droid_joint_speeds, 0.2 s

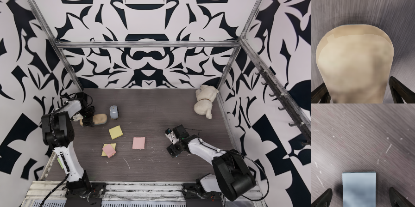R joints 24 79 33 -25 -4 -13, 235 -180 22, 28 20 -94, 63 -78 2, 89. L joints 10 119 87 -47 1 -89, 428 387 34, 18 3 -98, 97 18 18, 89. Camera -118 -66 901, 62 1 -78, 1 -100 0

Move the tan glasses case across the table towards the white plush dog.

[0.00, 0.00, 0.01, -0.02, -0.01, 0.00, 0.45, 0.00, -0.03, -0.05, 0.04, -0.01, -0.04, 0.45]
